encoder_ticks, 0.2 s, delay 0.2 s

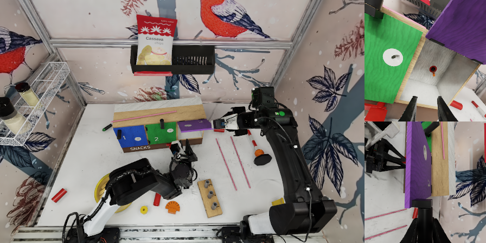R joints 3 81 92 -62 -33 -94, 341 -200 318, 48 57 -67, 77 10 64, 17. L joints -62 130 62 81 -62 -15, 359 -57 149, 100 1 8, -2 -91 41, 25. Camera -116 -31 883, 63 -2 -77, -1 -100 2
2080,2974,3096,1338,1673,977,17,1341,3530,2749,2967,1340,1883,25

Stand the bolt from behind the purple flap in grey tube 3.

2080,2974,3096,1338,1673,977,0,1386,3658,2929,3035,1376,1926,24
